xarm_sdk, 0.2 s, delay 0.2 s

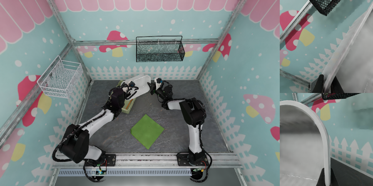R 520 -31 193, 72 69 11, 70 -71 -7, 5. L 433 151 277, 99 -10 -11, -15 -72 -67, 12. Camera -123 44 884, 62 0 -79, 0 -100 0
right.set_servo_cartesian([520.1, -31.4, 192.9, -33.1, -82.4, -102.9])
right.set_gripper_position(49)
left.set_servo_cartesian([432.8, 151.0, 276.7, -98.9, -46.9, -89.3])
left.set_gripper_position(111)

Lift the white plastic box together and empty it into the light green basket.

right.set_servo_cartesian([499.9, -100.9, 172.5, -152.8, -73.1, 17.8])
right.set_gripper_position(0)
left.set_servo_cartesian([435.2, 94.2, 244.2, -129.0, -54.3, -63.6])
left.set_gripper_position(0)
